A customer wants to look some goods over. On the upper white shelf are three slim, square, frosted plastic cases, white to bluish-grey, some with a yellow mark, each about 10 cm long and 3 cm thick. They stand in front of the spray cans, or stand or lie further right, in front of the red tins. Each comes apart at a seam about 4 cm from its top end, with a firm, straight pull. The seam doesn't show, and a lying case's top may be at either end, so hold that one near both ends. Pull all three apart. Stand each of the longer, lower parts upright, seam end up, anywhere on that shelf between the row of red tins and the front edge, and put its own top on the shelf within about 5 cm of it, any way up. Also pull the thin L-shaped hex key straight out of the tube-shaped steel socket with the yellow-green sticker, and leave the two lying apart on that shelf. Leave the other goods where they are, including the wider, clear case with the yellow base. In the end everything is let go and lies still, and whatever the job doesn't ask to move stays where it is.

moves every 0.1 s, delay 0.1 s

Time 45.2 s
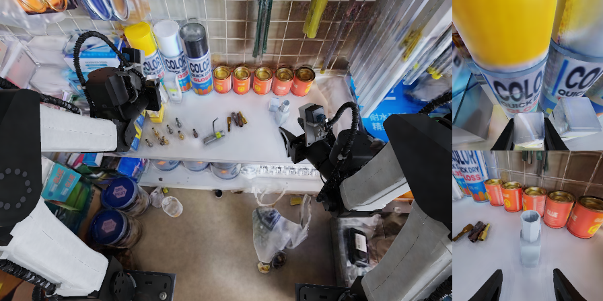C562 R538628336459525588590497543055 L447616366515534593599502483028

L500504503499500500473
L500504503499500500473
L500504503
L500504502
L500504501
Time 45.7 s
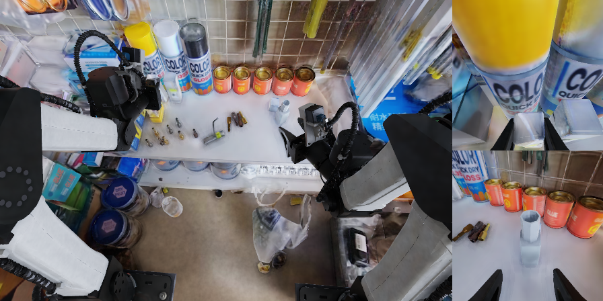C562 R538628336459525588590497543055 L447615367515534593599502483028

L500504500
L500504500
L500504500
L500504500
L500504500
L500504500
L500504500
L500504500
L500504499
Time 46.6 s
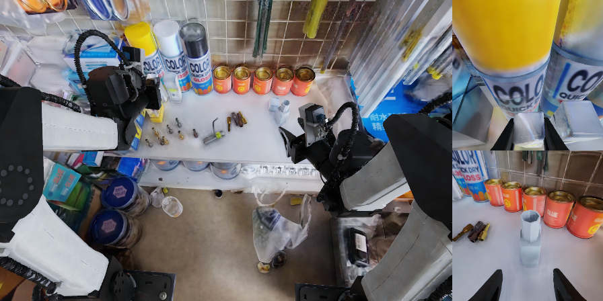C562 R538628336459525588590497543055 L447615367515534593599502483028

L500504499
L500504499
L500504499
L500504499
L500504498
L500504498
L500504498
L500504498
L500504498
L500504498
L500504498
L500504498
L500503499
L500497495
L499491491500500500490
L499482488
L499472485
R495500493498494496500 L498458484
R490500486496488492500 L498444487
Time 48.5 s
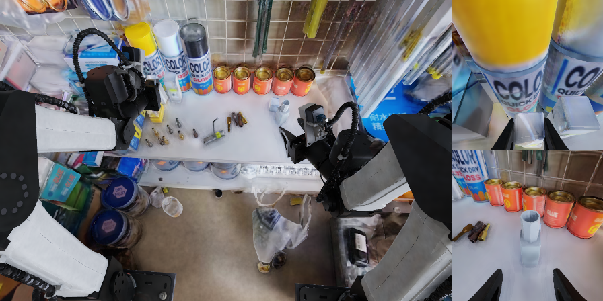C562 R538628336459526587590497543055 L447614365515538591599501483028

R490499486496488492500 L498448491504500500490
R488499482496486493500 L498446491505500500490
R487506478494485493500 L498442491505500500490
R486508475493483493500 L498433489506500500490
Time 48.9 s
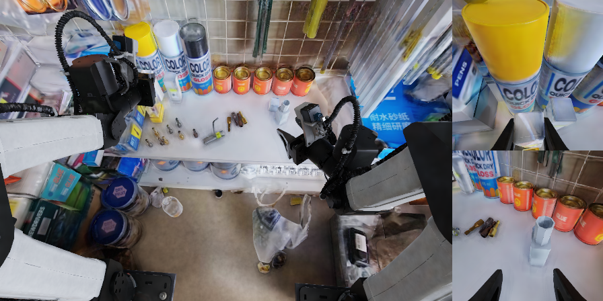C562 R535626333451531582584491553055 L447606361515540590599501483028

R485506472494481493500 L506434480507505501490
R484506470494480493500 L513444471507511502490
R484507472494481494500 L518460467505514503490
R482506470494479494500 L524475462503519504490
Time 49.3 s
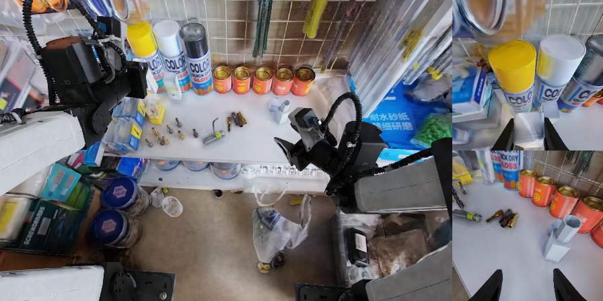C562 R532626328443536574575487565055 L448593356517538591598502481028

R482505469494478495500 L529488457502523504490
R484502474495480496500 L527493461501521504490
R483499474497479498500 L528492460503523504490
R482499471497477499500 L530490459505525504490
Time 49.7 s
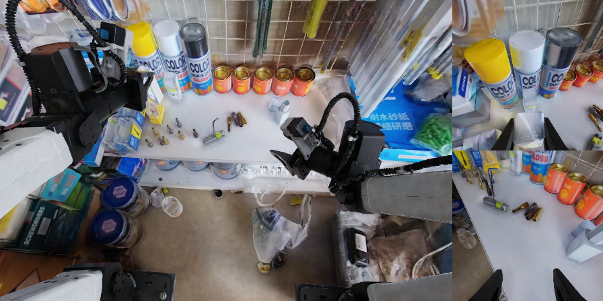C562 R528627320433543561562486577055 L454592347530540586594504465028

R484499473497480500500 L528490462505522503490
R483496471498479501500 L529492461505523503490
R481495469499478503500 L531494459505525503490
R483494472499480503500 L529495462505523502490
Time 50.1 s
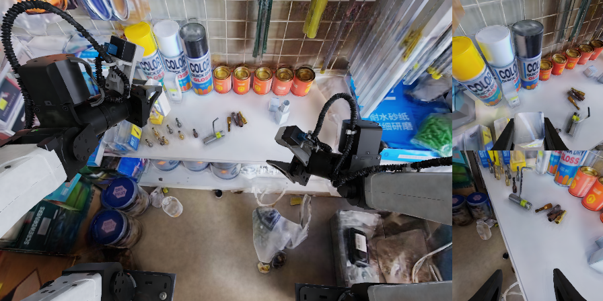C562 R524627313423545546545486588055 L461593336546542578585506447028

R481494470499479505500 L531498459505524502490
R479493467499477506500 L533499457505526502490
R481492469499479507500 L531499460505524502490
R479492467500479509500 L533500458506525502490
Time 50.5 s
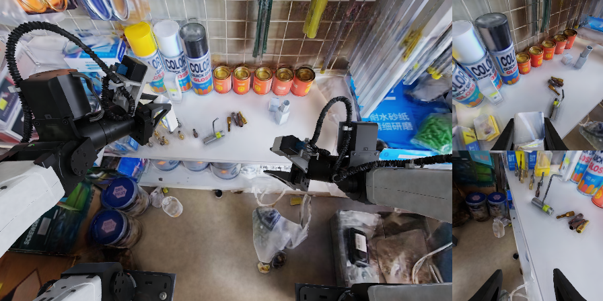C562 R521627308417544534531486594055 L466596328556544570576508435028

R477493463499478511500 L535502455506527502490
R477494465498480511500 L532502457505525501490
R477494464498480513500 L533503457505526501490
R476494462498480514500 L533504455505526500490
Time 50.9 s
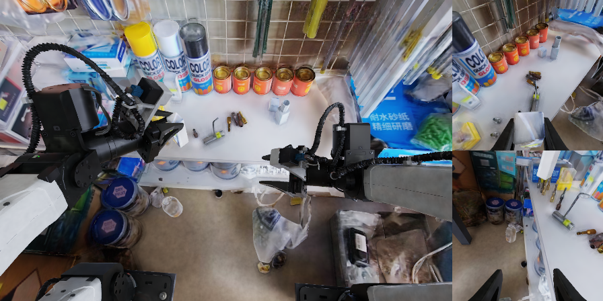C562 R516625301410538521516483597055 L473599319567545559562510422028

R478495464497482514500 L531504457505524500490
R478495468497485513500 L531505455505525499490
R479496471496488512500 L531505454505526499490
R482498473495490511500 L529505456505524498490
